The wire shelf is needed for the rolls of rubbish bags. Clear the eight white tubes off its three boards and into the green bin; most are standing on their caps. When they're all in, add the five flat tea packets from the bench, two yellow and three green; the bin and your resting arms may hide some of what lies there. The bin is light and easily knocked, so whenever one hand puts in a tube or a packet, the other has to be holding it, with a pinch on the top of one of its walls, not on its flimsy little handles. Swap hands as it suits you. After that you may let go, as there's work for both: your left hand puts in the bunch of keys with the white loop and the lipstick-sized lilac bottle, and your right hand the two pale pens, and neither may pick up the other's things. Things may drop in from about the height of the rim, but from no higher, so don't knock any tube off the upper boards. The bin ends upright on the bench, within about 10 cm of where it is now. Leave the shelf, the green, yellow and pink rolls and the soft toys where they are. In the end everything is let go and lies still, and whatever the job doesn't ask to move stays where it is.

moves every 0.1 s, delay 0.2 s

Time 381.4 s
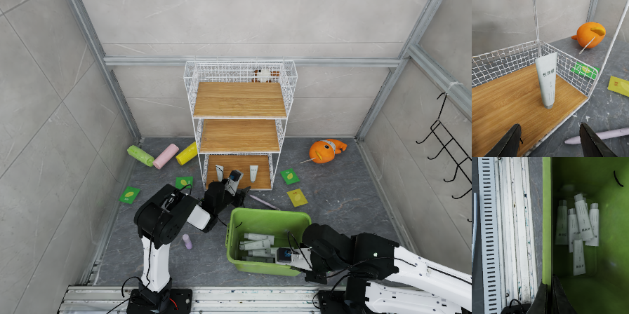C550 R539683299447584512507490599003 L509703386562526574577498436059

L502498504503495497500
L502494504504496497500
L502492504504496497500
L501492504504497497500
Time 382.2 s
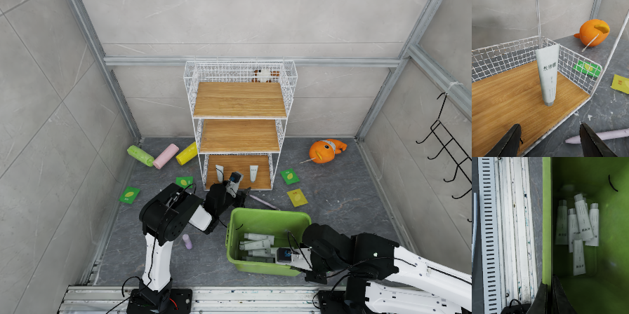C550 R539683299447584512507490599003 L509706386560526576579497438059

L501495503502498498500
L501495502
L501498501
hold
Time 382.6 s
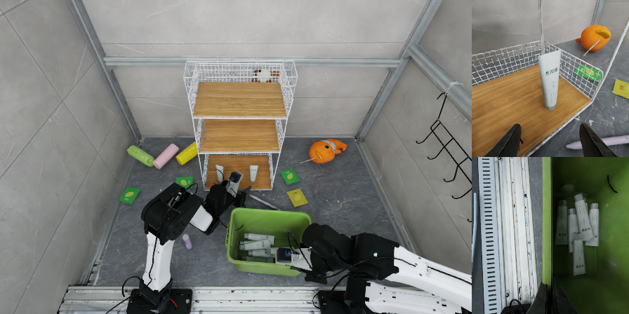C550 R539683299447584512507490599003 L509705387559523577580497440059

hold
hold
hold
hold
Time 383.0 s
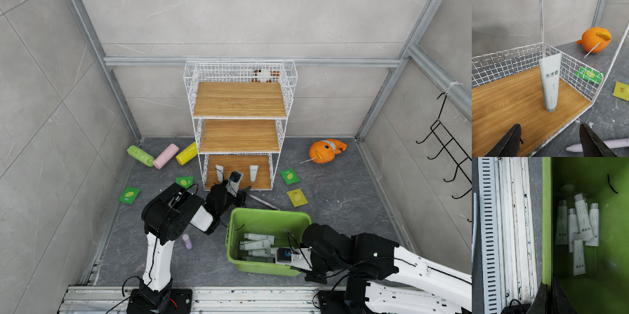C550 R539683299447584512507490599003 L509704387559522578580497440059

hold
L505504507
L511507515
L516510521499500501500
L516514521497500502500
L516515520496500503500
L516516521496500503500
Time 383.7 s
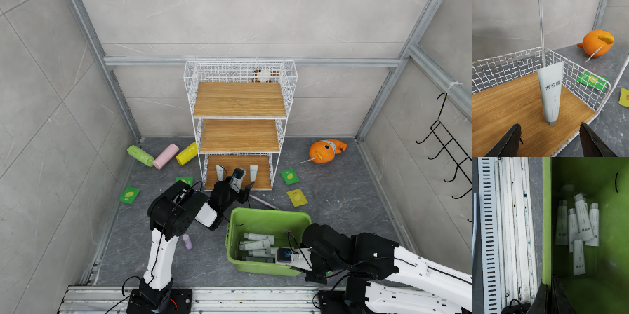C550 R539683299447584512507490599003 L513705393559520578580497440059

L515515519497500502500
L513515517497500502500
L509513512497500502500
L507509508
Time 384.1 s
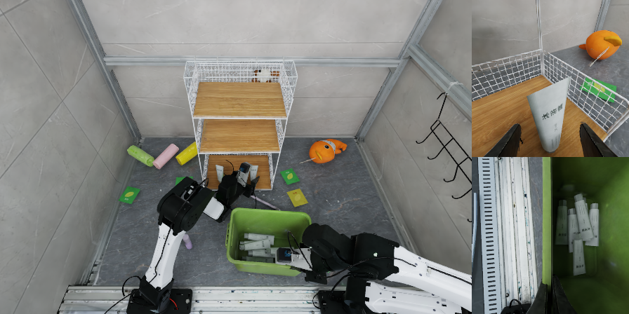C550 R539683299447584512507490599003 L519707401559520578580497440059

L503507503
L501507500
L500508499
L500508499
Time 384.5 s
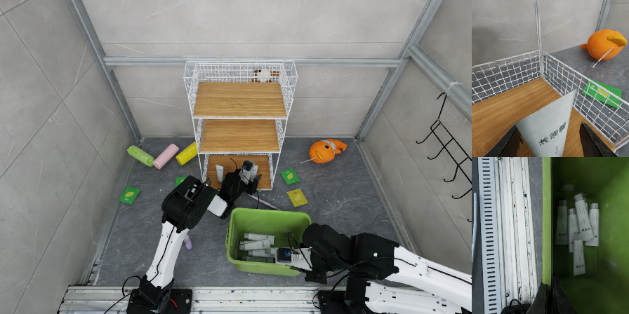C550 R539683299447584512507490599003 L522708404559520578580497440059

L500507499
L500507499
L500506499498500501460
L500505499499500501460
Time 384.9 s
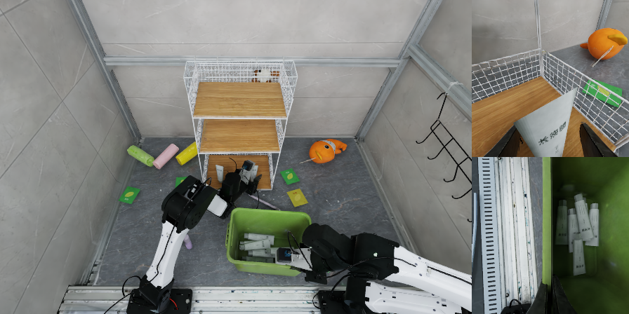C550 R539683299447584512507490599003 L522708404559521578580497440059

L500502500500500500461
L500501500500500500476
L500501500500500500476
L499501500500500500476
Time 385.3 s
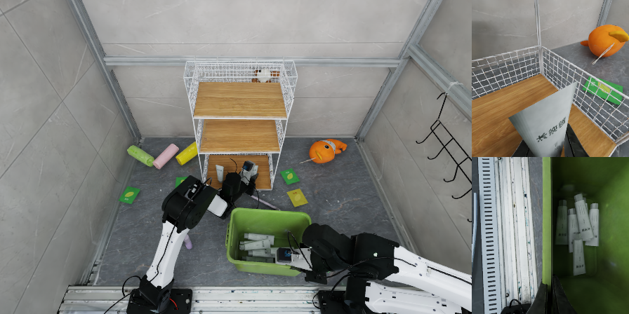C550 R539683299447584512507490599003 L522709403559522578580497440025

L499497498
L498494497499500501490
L496484495
L494474492500500500490
L494475492
L496475495
L498478498503500498490
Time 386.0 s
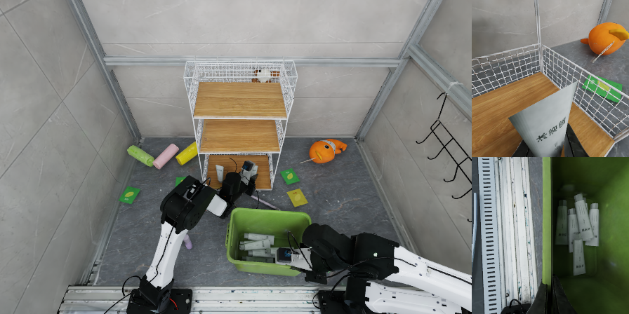C550 R539683299447584512507490599003 L521709402558525577580497440025

L498481498
L498480498503500498490
L498480498503500498490
L499481499503500498490
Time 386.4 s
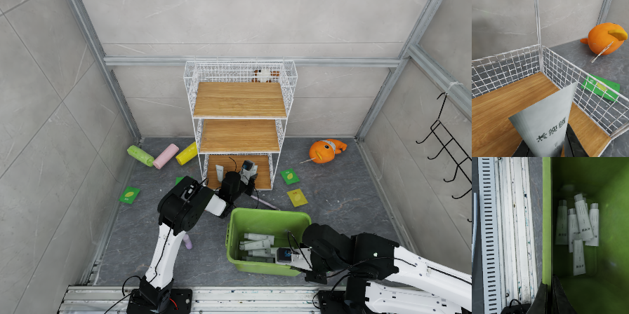C550 R539683299447584512507490599003 L520708402558526577580497440025

L500485500503500498490
L500494500
hold
hold
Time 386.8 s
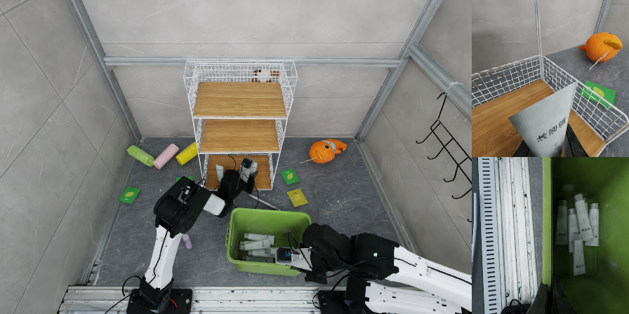C550 R539683299447584512507490599003 L520703402559523578580497440025

hold
hold
hold
hold
hold
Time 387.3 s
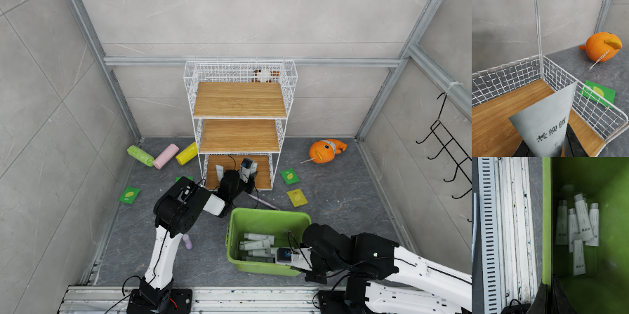C550 R539683299447584512507490599003 L520703401559523578580497440025

hold
L500502500
L499502489501505504490
L498502478502509507490
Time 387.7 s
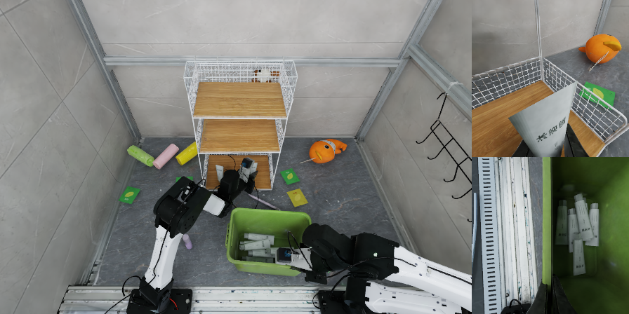C550 R539683299447584512507490599003 L520702402559522578580497440025

L497503467500515511490
L498496462501519513490
L497490461499522514490
L493492459495523516490
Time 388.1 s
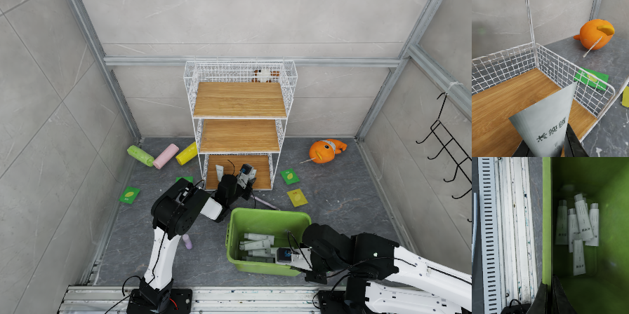C550 R539683299447584512507490599003 L519706394562528573576501435025

L488490461493522517490
L485487461491521517490
L485486462490520517490
L486488462489519517490
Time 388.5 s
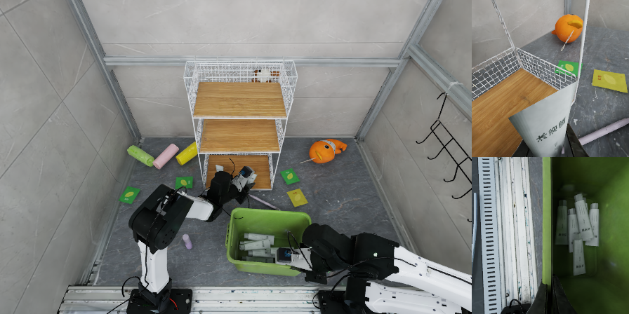C550 R539683299447584512507490599003 L516698384571536561562509422025

L488488463488518516490
L490485464488517516490
L489483462488516516490
L489481460488516516490
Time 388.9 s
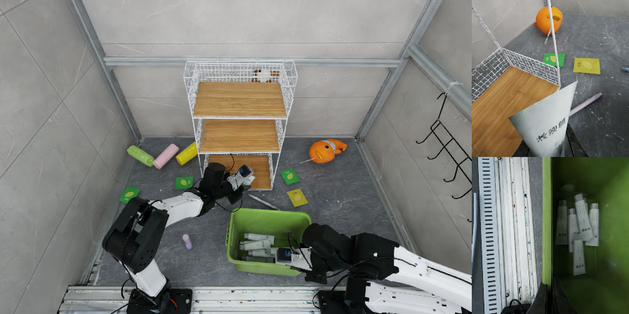C550 R539683299447584512507490599003 L512691376573549548549512413025

L489481456487515517490
L489481453487514518490
L491480451487513518490
L493480448487512518490
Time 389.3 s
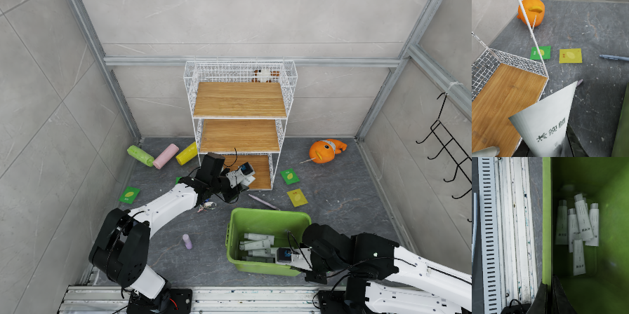C550 R539683299447584512507490599003 L509682368570561536537512408025

L494483448488511518490
L493486448489509518490
L495492448490508518490
L496495449491507518490
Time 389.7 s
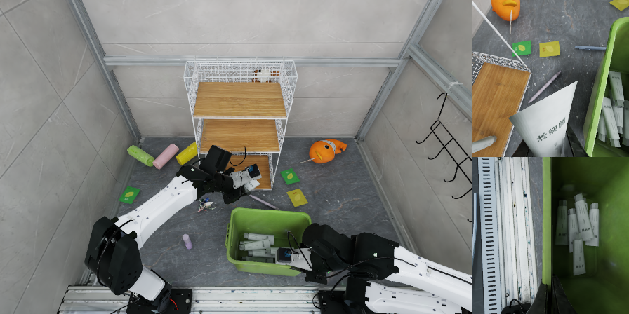C550 R539683299447584512507490599003 L511673356565573524525510404025

L500502452492507516490
L501507456493506515490
L501518462493505514490
L502525467493505513490
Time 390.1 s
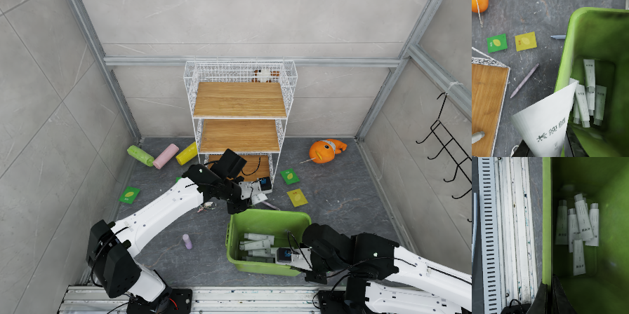C550 R539683299447584512507490599003 L514672342556582514513508401025

L500532474493504512490
L497538478492503512490
L496537483492502511490
L497525489495501508490
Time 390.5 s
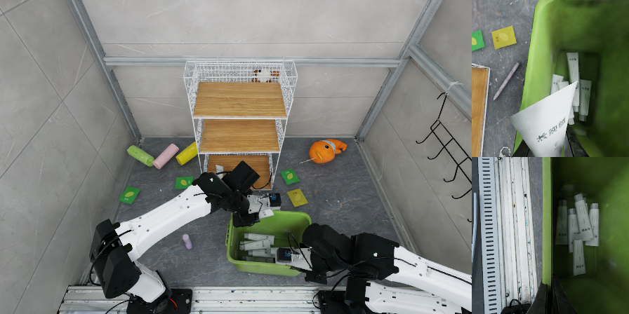C550 R539683299447584512507490599003 L516677333549587508506506400025

L497519490496501506490
L496517490496501506490
L495518489495501506490
L495517490495501507490
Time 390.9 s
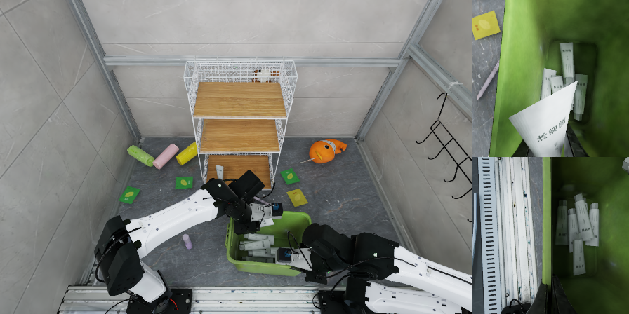C550 R539683299447584512507490599003 L516684330544590504504503400025

L495517490495501507490
L494517490495501507490
L493516489494501506490
L493515490494501506490
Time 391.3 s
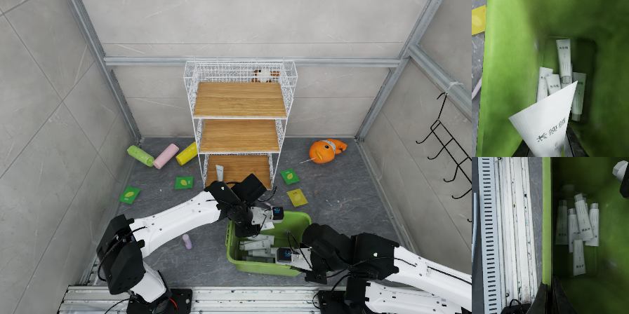C550 R539683299447584512507490599003 L516687328542591503503502400025

L494513491495501506490
L495511492495501505490
L494509492496501505531
L494508493496500504531
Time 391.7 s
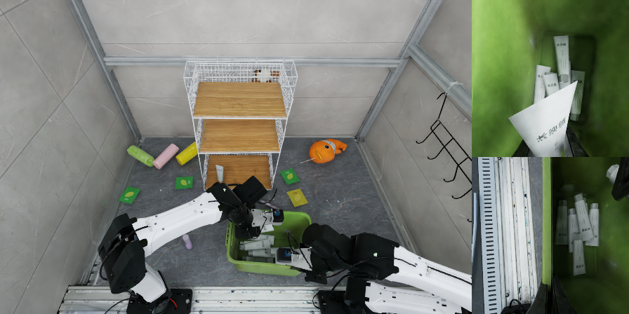C550 R539683299447584512507490599003 L516689327540592502502501400025

L494508493496500504526
L493509493496500505500
L494508493496501504500
L494506494496501504500
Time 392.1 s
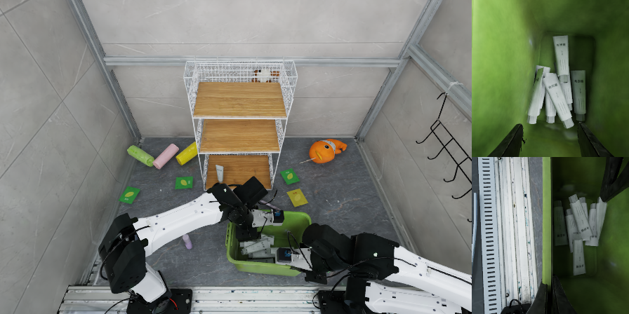C550 R539683299447584512507490599003 L516689327540592502502501400055

L495505495497500503500
L497502496
L499500498
hold
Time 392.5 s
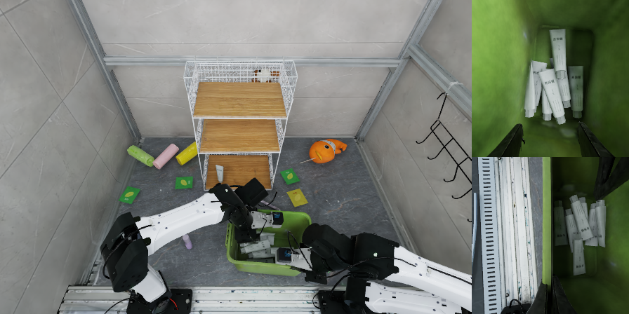C550 R539683299447584512507490599003 L515691326537593499502498400055

hold
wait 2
L495489501502494496500
L488479502504487493500
L483469506507482490500
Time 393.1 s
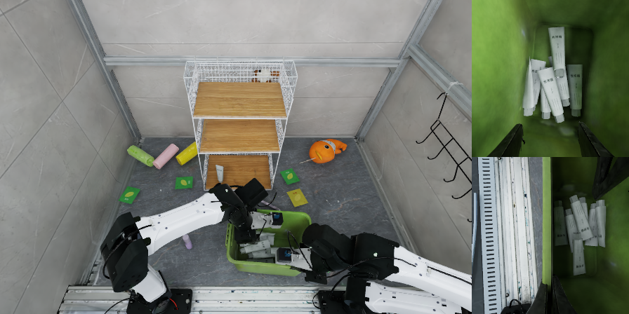C550 R539683299447584512507490599003 L514691326536593499502497400055

L483459512511479487500
L483458522513478485500
L481462530513477485500
L480467539513476485500
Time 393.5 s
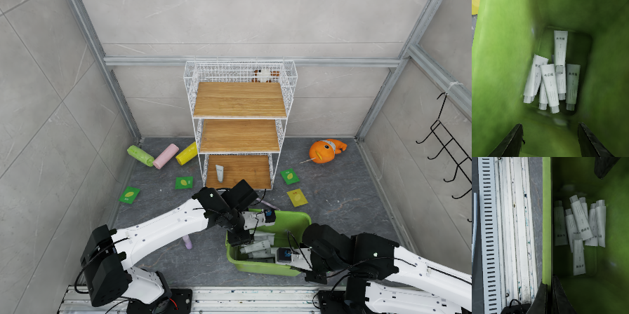C550 R539683299447584512507490599003 L510684324543590507516500401055

L481469544513476485500
L488476535511483488500
L489479538511483488500
L487480542513482488500
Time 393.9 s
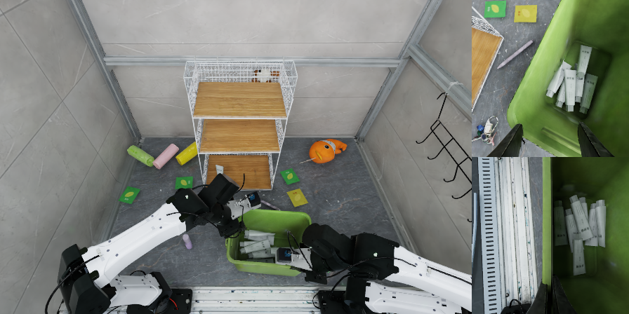C550 R539683299447584512507490599003 L503676333550583524538504407055

L488481538512484489500
L487479541514482488505
L487479545516481487505
L488481539514484489500
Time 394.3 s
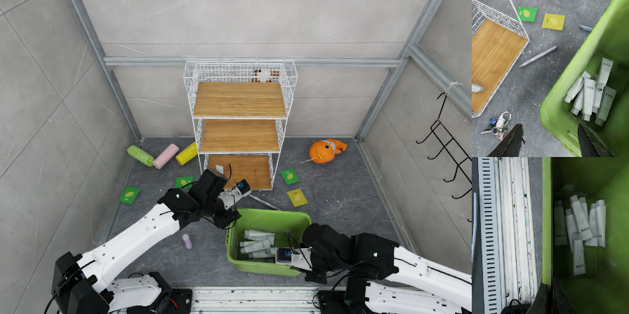C550 R539683299447584512507490599003 L499675341552578536552505415056

L486483542515482488500
L485483544517480487500
L481489548519476486500
L480489551520473486500
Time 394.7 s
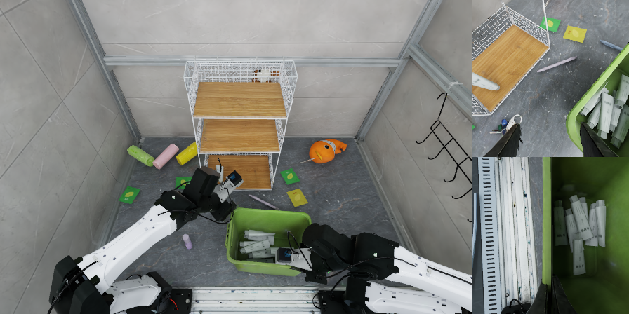C550 R539683299447584512507490599003 L495676350551571549565506424059

L481489551521472485500
L482489551522471485500
L482497550522471485500
L482502548521470486500
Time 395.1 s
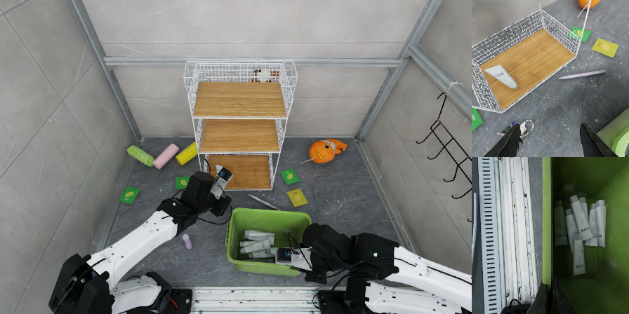C550 R539683299447584512507490599003 L490681361544561565580506441059

L483504544521470487500
L485502542521471487500
L488492534519476488500
L490491530518478489500
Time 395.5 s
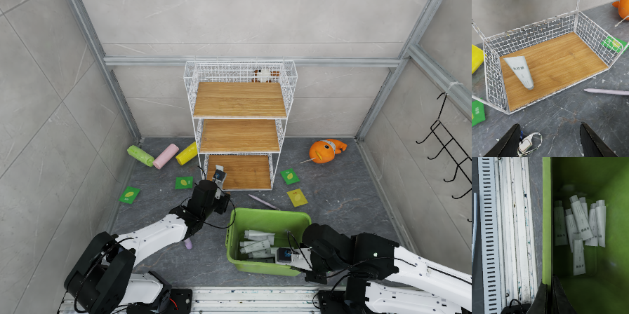C550 R539683299447584512507490599003 L486693371529553579593505463059

L491490528518479490500
L491497525516480491500
L491495518513484493500
L491491515512487494500
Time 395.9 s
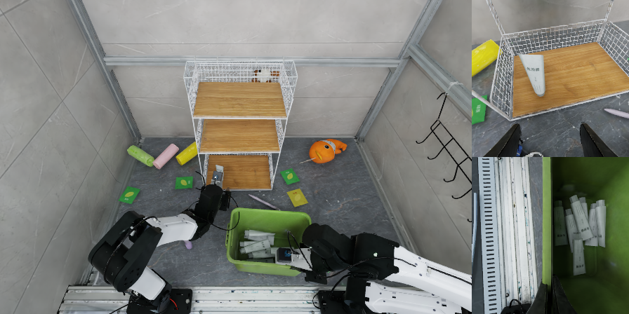C550 R539683299447584512507490599003 L484700378517545588598502480059

L493487514511489494500
L494492513509490496500
L495496511508491497500
L496494510508492497500
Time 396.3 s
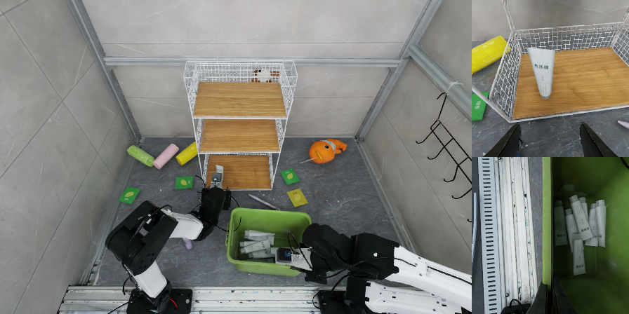C550 R539683299447584512507490599003 L483704381510541590599500489059

L497491511508492497500
L497490511508493497500
L497490511507493497500
L498489511507493497500
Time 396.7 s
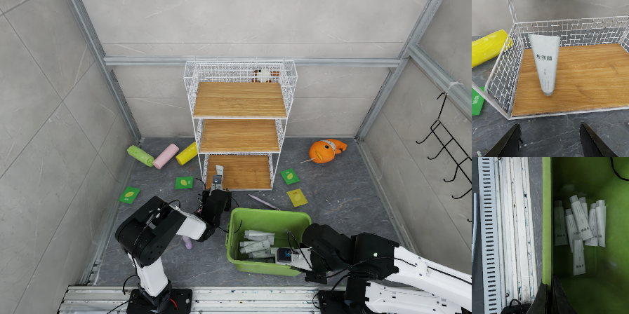C550 R539683299447584512507490599003 L483708381507541591600500493059

L498485511508494497500
L499483511508495497500
L498482510508495497500
L498483510507495497500
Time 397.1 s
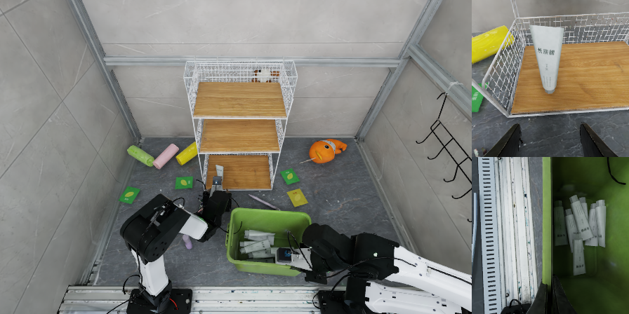C550 R539683299447584512507490599003 L482709381505542591600500495059

L498483509507495497500
L498484509507496497500
L499486508506496498500
L499491505504498499500
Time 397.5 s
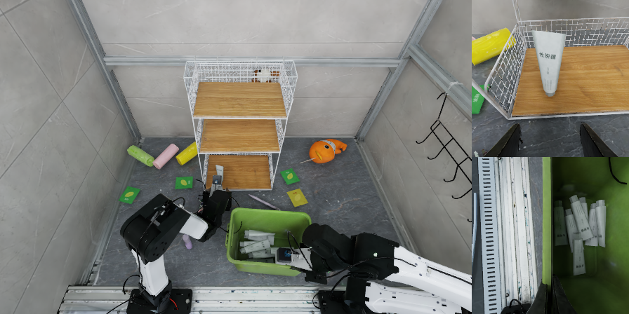C550 R539683299447584512507490599003 L482708382504540592600499496059

L499495503
hold
hold
hold
